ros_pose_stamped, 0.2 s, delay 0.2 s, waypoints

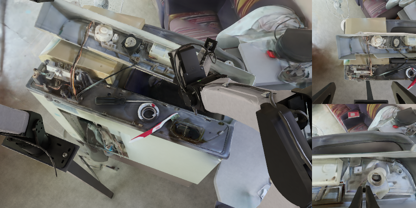R 362 -41 82, 75 5 -66, -4 -99 -12, 7. L 268 355 326, 47 0 -88, 2 -100 0, 92. Camera -76 -77 705, 42 16 -89, 36 -93 0
right_pose: {position: {x: 0.3624, y: -0.0410, z: 0.0822}, orientation: {x: -0.909, y: 0.043, z: -0.412, w: 0.046}}
right_gripper: {position: 0.0067}
left_pose: {position: {x: 0.2680, y: 0.3552, z: 0.3260}, orientation: {x: -0.970, y: -0.008, z: -0.245, w: 0.000}}
left_gripper: {position: 0.0920}

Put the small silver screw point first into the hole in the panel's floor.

right_pose: {position: {x: 0.3809, y: -0.0127, z: 0.0711}, orientation: {x: -0.916, y: -0.002, z: -0.391, w: 0.089}}
right_gripper: {position: 0.0031}
left_pose: {position: {x: 0.2680, y: 0.3552, z: 0.3261}, orientation: {x: -0.970, y: -0.008, z: -0.245, w: 0.000}}
